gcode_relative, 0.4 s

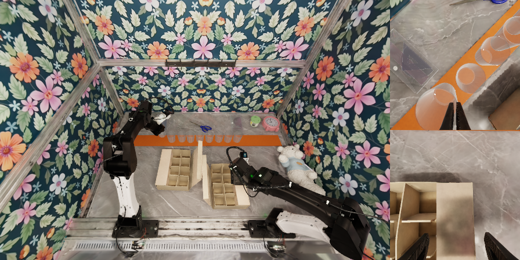R 218 -185 102, 52 -3 -85, -1 -100 3, 68. L 492 234 120, 37 -35 -86, -72 -70 -2, 4. Camera -125 41 883, 63 0 -78, 0 -100 0

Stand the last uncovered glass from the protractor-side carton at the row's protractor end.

T1 G91 G1 X0.0 Y0.0 Z0.0 A0.0 B0.0 C0.0 S68.5
T2 G91 G1 X-6.0 Y1.2 Z-14.0 A0.4 B0.8 C0.0 S0.0
